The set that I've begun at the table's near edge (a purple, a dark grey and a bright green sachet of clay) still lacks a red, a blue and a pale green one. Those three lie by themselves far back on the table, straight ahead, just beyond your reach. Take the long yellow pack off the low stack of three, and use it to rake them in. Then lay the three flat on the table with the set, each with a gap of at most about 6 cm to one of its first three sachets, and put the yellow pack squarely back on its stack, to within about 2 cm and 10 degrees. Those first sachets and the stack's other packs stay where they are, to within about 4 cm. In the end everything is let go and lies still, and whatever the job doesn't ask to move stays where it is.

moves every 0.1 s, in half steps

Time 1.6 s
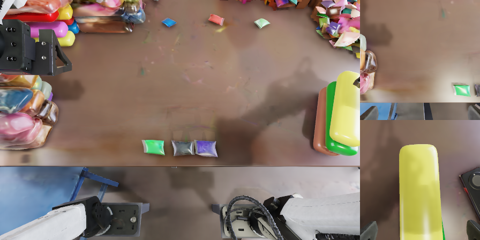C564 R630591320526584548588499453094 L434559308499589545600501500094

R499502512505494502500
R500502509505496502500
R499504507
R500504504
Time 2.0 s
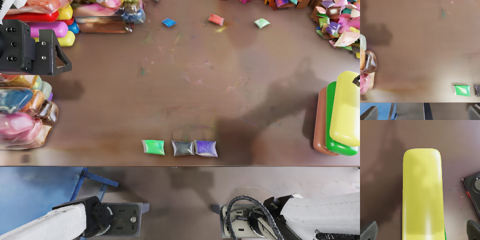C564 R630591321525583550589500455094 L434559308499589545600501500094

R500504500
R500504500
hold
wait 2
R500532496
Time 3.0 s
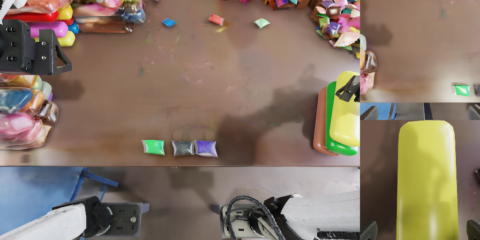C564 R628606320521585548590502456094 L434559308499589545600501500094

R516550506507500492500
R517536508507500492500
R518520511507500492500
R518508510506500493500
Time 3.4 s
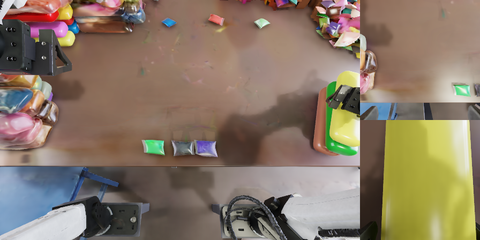C564 R629614320522584549590502456094 L434559308499589545600501500094

R513502505504500494500
R510498502
R507496501
R506496499
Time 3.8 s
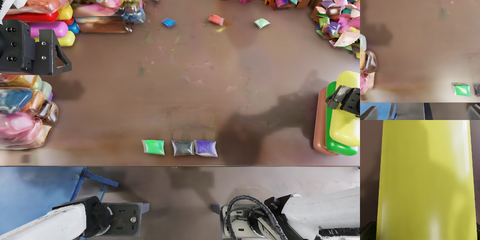C564 R629615321523583550590501457094 L434559308499589545600501500094

R505494498
R504496498500502500460
R504496498500502500460
R502496499500502500460
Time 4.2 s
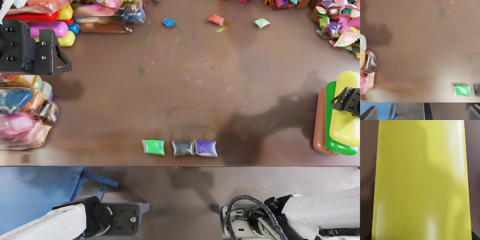C564 R630614320524583550590500456069 L434559308499589545600501500094

R498496501500500500460
R498498501500500500460
R498496501501500502460
R498476501 L508506507501500493500
R498454501 L516514515500498485500
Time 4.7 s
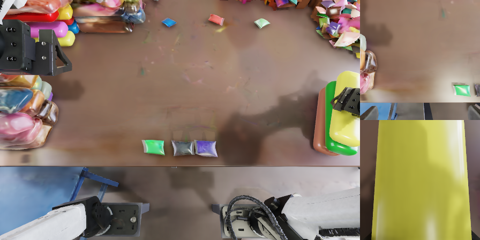C564 R630614320524583550590500456069 L434559308500590545600500500094

R495426502 L527522525502496475500
R489398505502498499490 L534528537505496467500
R489382509505496496490 L538526540506496464500
R462392517506490493490 L540522543507494462500
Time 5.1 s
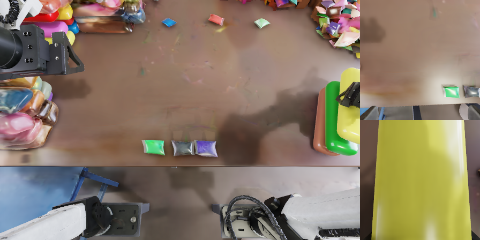C564 R629608320521585547590502456069 L438565311510590543599488502094

R436410523507482492490 L543518546508494459500
R416432527506478493490 L542518544509494461500
R408448529504476494490 L542520544508494459500
R406466525502476495490 L542518544508494459500
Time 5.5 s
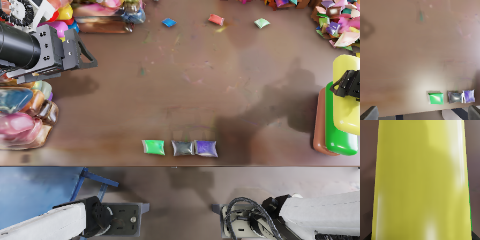C564 R618601325517585550594501466069 L443569316523587545596472505094

R408474520503476497490 L542516544508494459500
R410476519502478495490 L543516546510496458500
R412472520504478494490 L545516545510496458500
R413470522506478493490 L545514545510496458500
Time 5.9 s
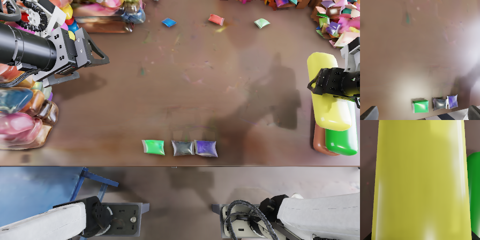C564 R603602329509586551598502479069 L448574321536581546589456508094

R415470521506478493490 L546512547510496458500
R415472521504478494490 L544512548510496458500
R420472521506480493490 L543510546510496458500
R417472520506480493490 L547510545510498458500
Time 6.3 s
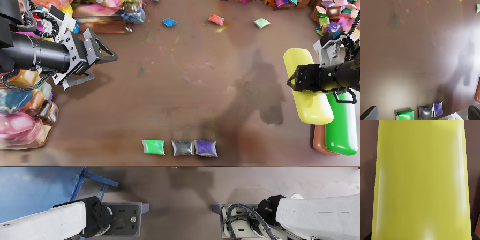C564 R589602333501586551600502493069 L452579326546574549580441512094

R418474518504482494490 L549510546510498458500
R421472520506484493490 L549508546510500458500
R421474520506484493490 L549508546510500458500
R421474520506484493490 L548506546510498458500
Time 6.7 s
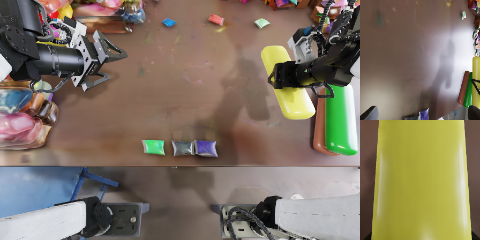C564 R574603336495587550600502506069 L457584332557564552569429514094

R423474520505486496490 L549504544510498460500
R424476521505486496490 L549502544512500459500
R423476524505486496490 L547502545511500457500
R425478528505486496490 L544500544512500459500
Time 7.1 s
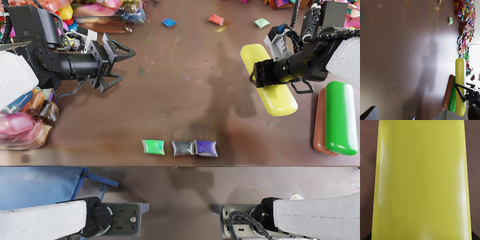C564 R560603338490587549598501518069 L462589337565554554555418515094

R425478532505484496490 L544500544512500459500
R425478538505484496490 L546498543514500458500
R426480540505486496490 L546496543514500458500
R423480538505484496490 L546494543514500458500
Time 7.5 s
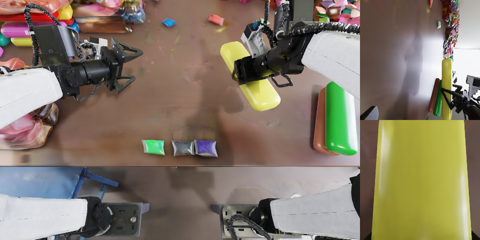C564 R547603342484587546595501530069 L467594342571541557539409517094

R422480536503484497490 L544490544515500460500
R424480537504484498490 L541488541516500462500
R423482538504484498490 L542488538516500462500
R419482535504484498490 L542488538517500459500
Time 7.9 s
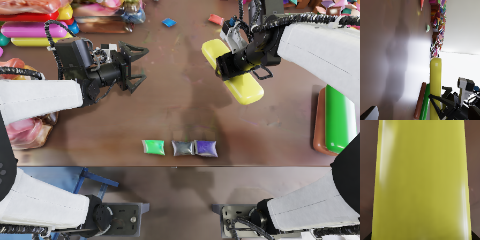C564 R534603347479587544591501541069 L473599348575528560522404517094

R418484533504484498490 L541488536517502461500
R416482534504484498490 L540486535517502461500
R416482534504484498490 L538482531518500463500
R423482533504484498490 L537480527519500465500
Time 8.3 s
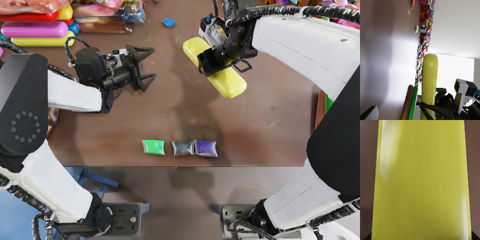C564 R520604351474588541586501551069 L478604353578514561505401516094

R445482523504488498490 L527474521518500472500
R454484519504490498490 L516466515516498482500
R459484516504492498490 L506458513517498490500
R456482520504490498490 L503462512517496494500
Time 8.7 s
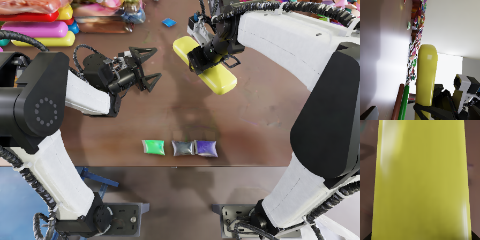C564 R513604353472588539583502556069 L481603354579506561496401514094

R457482517504490498490 L502470510514498498500
R465482514504492498490 L502476510511498499500
R470482511504492498490 L502480510510498498500
R473482512504492498490 L502482510508498498500
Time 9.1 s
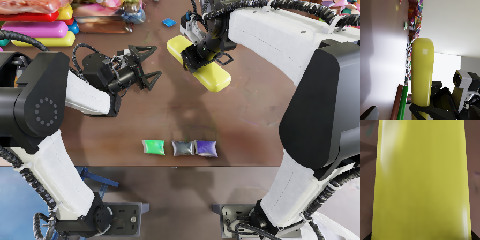C564 R509604354471588537581502558069 L481601355579503562495401511094

R473482512504492500490 L502486508506498499500
R472484511504492500490 L501494506
R471484509504492500490
R476482509504494500490
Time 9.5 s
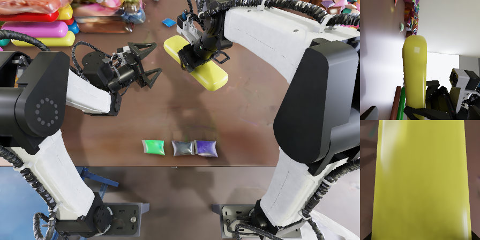C564 R506605355471588536580502560069 L481600355578502562495401509094

R480482509504494500490
R485480507504496500490
R487480506504496500490
R487482506504496500490
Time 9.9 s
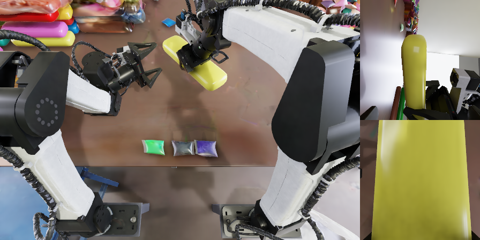C564 R506605355471589536580502560069 L481600356578502562495401509094

R486482508504496500490 L500504500
R488482508504496500490
R493490503
L499504498
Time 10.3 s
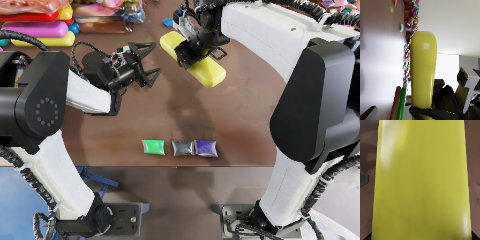C564 R504602356470588538579501562069 L481600356578502562495401509094

hold
hold
hold
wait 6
L525502517
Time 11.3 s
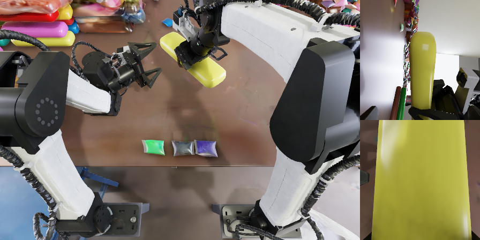C564 R504602356470588537578501562069 L481600356578502562495401509094

L549502535
L550500537
L551498540
L539500542
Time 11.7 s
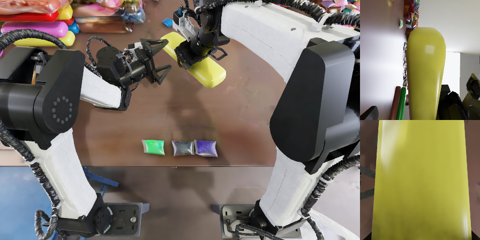C564 R504602356470588537578501562069 L490600360580502560495401509094

L537500547500494500500
L527500534
L523500527
L520500524
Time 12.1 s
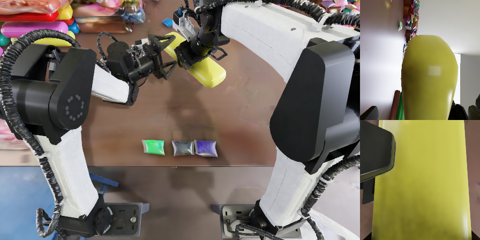C564 R504602356470588537578501562069 L495600365579502561495401509094

L521498526
L520498524
L516498521
L514498520
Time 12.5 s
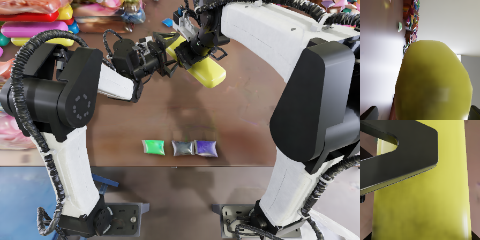C564 R504602356470588537578501562069 L498600367579502561495401509094

L513498518
L515498518
L514496516
L510496513
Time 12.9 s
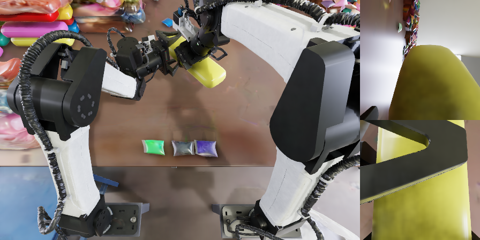C564 R504602356470588537578501562069 L500600369579502561495401509094

L504496509
L502498508
L501498506
L501496506
L501496506
L501496506500498500460
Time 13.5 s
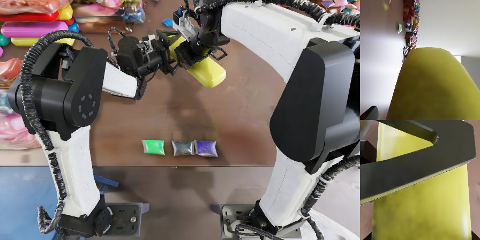C564 R504602356470588537578501562069 L500600370579502562495401509085

L500496504500498500460
L501500502500500500460
L500500500500500500460
L500498500500500500460
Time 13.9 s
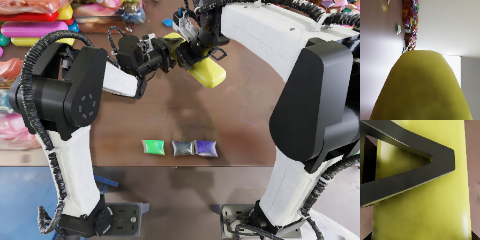C564 R504603356470588537579501562069 L500600370578502562495401509037

L499502498500500500464
L499502498500500500465
L501502497500500500465
L499502498
L499502498
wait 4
R498498501501500502526
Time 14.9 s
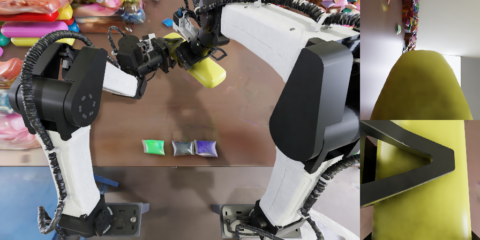C564 R504603356470588537579501562070 L500600370578502562495401509036

R498498501501500502526
R498498501501500502523
L502494499
R502500495 L500488500
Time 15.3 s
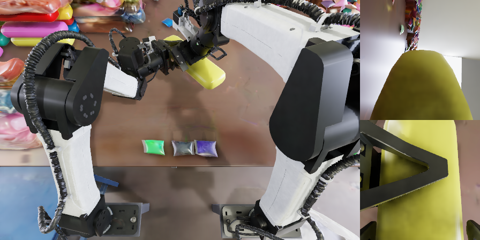C564 R504602357470587538578500562094 L500602370578503562496401511036

R502502495 L500486500
R519464474501498497500 L500486500
R536426453505496496500 L500486500
R550398436513492494500 L500486500
R559382427522488490500 L500488500
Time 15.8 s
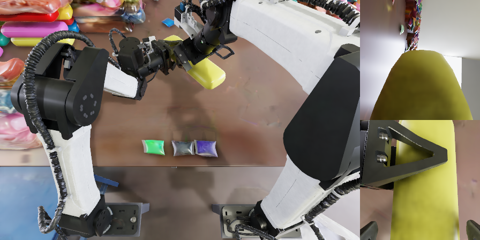C564 R506597352469587539577499564094 L500602370578503562496401511036

R561416431528484485500 L500488500
R554458440531480481500 L500488500
R549492453535476475500 L500488500
R548494471541476475500 L500488500
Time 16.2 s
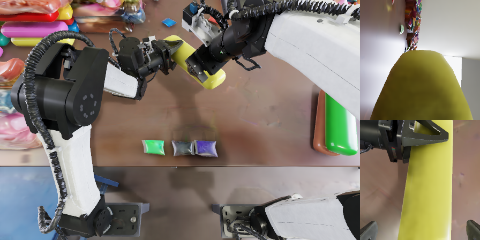C564 R514587338468582548568485572094 L500602370578503562496401511036

R547478483550476475500 L500488500
R547462487555476477500 L500490500
R543456489558476478500 L500492500
R543456489558476478500 L500492500
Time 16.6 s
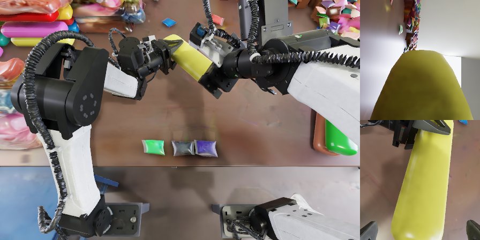C564 R520586331468573560556464574094 L500601370578503562495401510036

R543460487556476479500 L500494500
R539462484556476479500 L500494500
R532464483554474480500 L500494500
R526466484554472480500 L500494500
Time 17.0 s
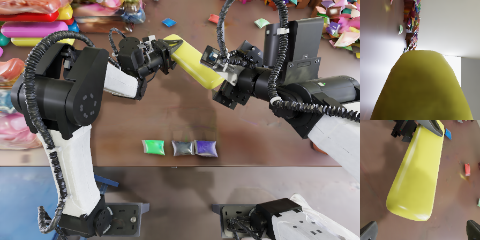C564 R527585326467561572543442569094 L500601370578502562495401510036

R518474492554470480500 L500494500
R512482497554470480500 L500494500
R502490505554468480500 L500496500
R496494511555468481500 L500494500
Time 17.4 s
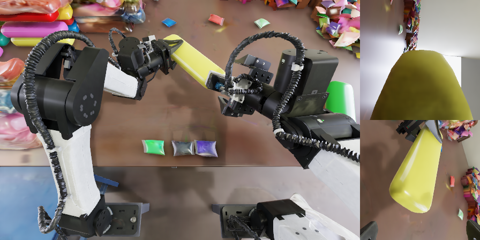C564 R529588323461549578528426561094 L500601370578502562495401510036

R494492516558468482500 L500496500
R492490517560470482500 L500496500
R493488519562470481500 L500496500
R490494518560470482500 L500496500
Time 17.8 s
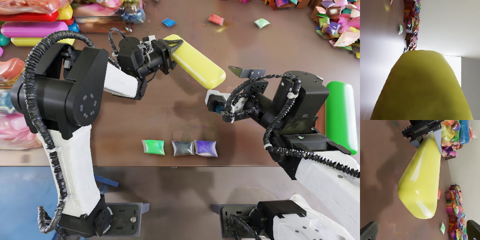C564 R529592323454537581515414548094 L500601370578502562495401510036

R494486516547478487500 L500496500
R493480514545480488500 L500496500
R495474513545480488500 L500496500
R498490510541482488500 L500496500
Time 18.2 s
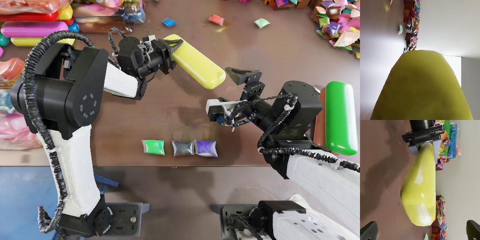C564 R528595325446524581504405531094 L500601370578502562495401510036

R498492505531488490500
R498488505531488490500
R499488507531488490500
R501502506529488491500
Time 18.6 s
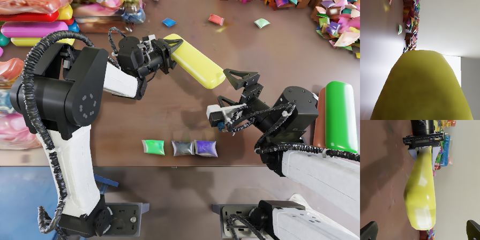C564 R528596325442517579499402520094 L500601370578502562495401509036

R501506502528488489500
R501496502523490494500
R502484504520494495500
R502482504514498498500
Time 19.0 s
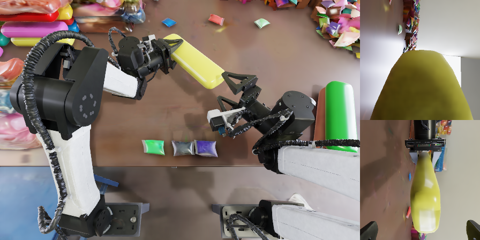C564 R527596325438511578495401511094 L500601370578502562495401509036

R503492503508500498500
R503498503
R505502502
R505506502
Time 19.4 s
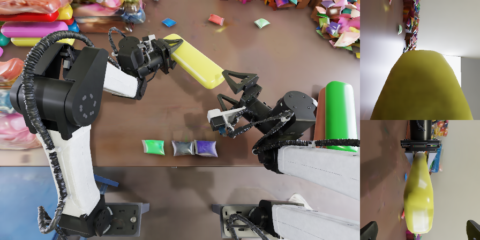C564 R527595325438509578495400508094 L500601370578502562495401509036

R505506502
R503506501
hold
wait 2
R487502519
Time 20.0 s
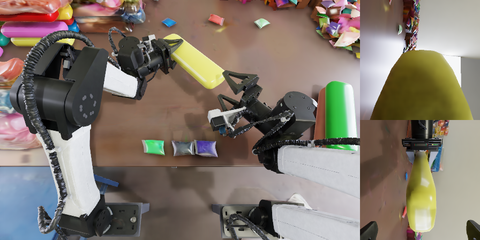C564 R528596325438510578495400508094 L500601370578502562495401509036

R476504533
R472500544
R479484540506502499500
R486476542509506500500
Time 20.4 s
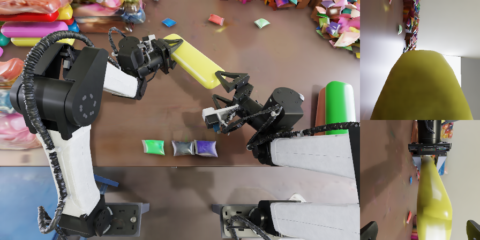C564 R524599328436512576494401511094 L500601370578502562495401509036

R487478539507506501500
R484482538504506500500
R485482535505506502500
R489482534505506502500
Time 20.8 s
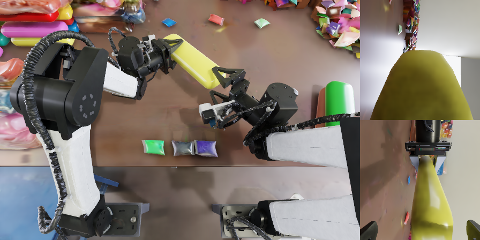C564 R522599332437512576493401510094 L500601370578502562495401509036

R488486532503504503500
R488482532505504502500
R487480530505504502500
R490480526505504502500
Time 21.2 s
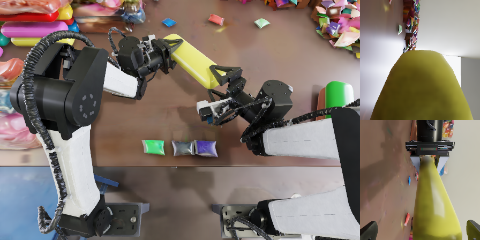C564 R520600334437512576493401510094 L500601370578502562495401509036

R492480521503504503500
R496482520503504503500
R495482518503504503500
R495482518503504503460
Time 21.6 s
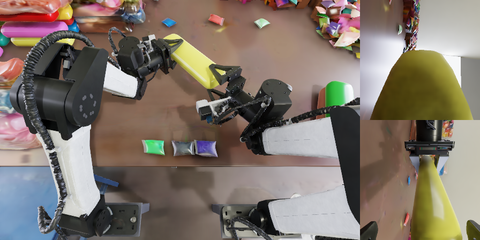C564 R520599334437512577493401510084 L500601370578502562495401509036

R495482518503504503460
R498486514502504504460
R501494506499502503460
R501498502498502501460
